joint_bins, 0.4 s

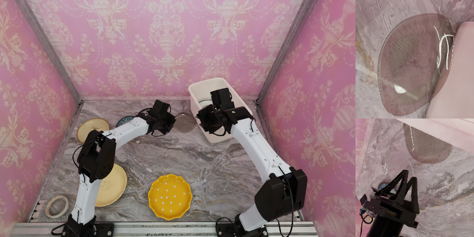R joints 17 90 86 -46 -13 74, 392 -145 243, 53 39 -75, -59 -47 -66, 34. L joints -33 127 100 -20 5 -84, 487 -26 96, 52 -44 -73, 55 -48 68, 29. Camera -109 -46 883, 62 0 -78, 0 -100 0

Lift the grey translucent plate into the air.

131 125 124 130 128 128 96 128 128 128 130 128 128 78
